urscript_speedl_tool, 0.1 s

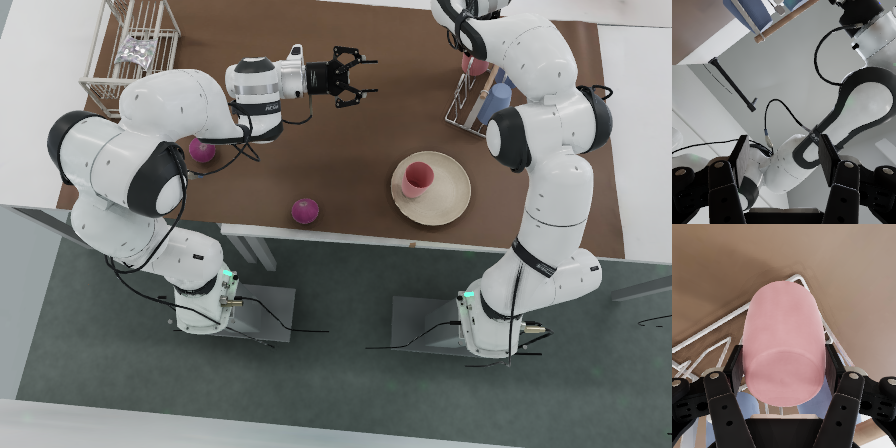R 410 1060 875, 28 96 -7, 80 -20 56, 65. L 98 908 663, 100 -3 3, -4 -57 82, 61. Camera 1193, 1 95 31, 100 -1 0

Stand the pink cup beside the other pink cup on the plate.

speedl(in_tool([0.000, 0.000, 0.000, 0.02, -0.02, 0.04]), a=5) # right
rq_move(183) # right
speedl(in_tool([0.000, 0.000, 0.000, 0.00, 0.00, 0.00]), a=5) # left
rq_move(76) # left
